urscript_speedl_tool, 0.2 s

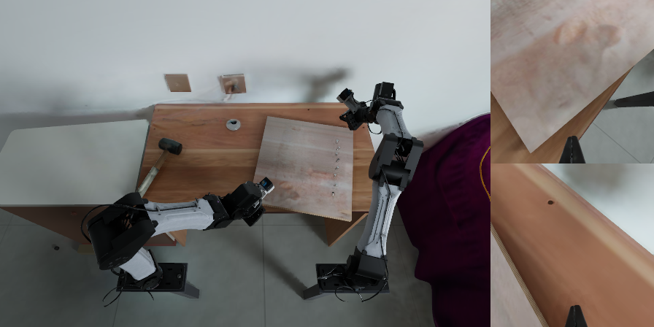R 376 862 699, -42 75 51, 72 -7 69, 0. L 30 856 327, 49 77 40, 64 -1 -77, 0. Camera 905, -2 87 49, 100 2 0

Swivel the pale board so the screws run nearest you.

speedl(in_tool([-0.060, -0.011, 0.052, 0.17, -0.17, 0.14]), a=5) # right
rq_move(255) # right
speedl(in_tool([-0.032, 0.002, 0.057, 0.00, 0.02, 0.00]), a=5) # left
rq_move(255) # left
